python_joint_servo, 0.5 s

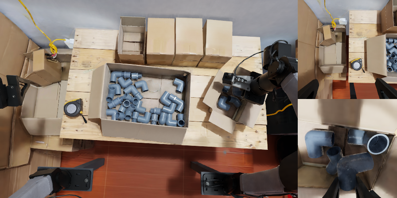R joints -8 106 80 -64 1 -78, 332 -357 58, -2 1 -100, 94 -34 -2, 26. L joints 11 76 100 -83 6 10, 280 352 301, 50 0 -86, 0 -100 0, 92. Camera 154 -2 753, 21 0 -98, 3 -100 0
right.servo_j([-0.145, 1.842, 1.390, -1.122, 0.012, -1.370])
right.gripper.move(0.026)
left.servo_j([0.198, 1.334, 1.744, -1.452, 0.106, 0.176])
left.gripper.move(0.092)

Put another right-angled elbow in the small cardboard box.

right.servo_j([-0.147, 1.884, 1.384, -1.075, 0.013, -1.356])
right.gripper.move(0.019)
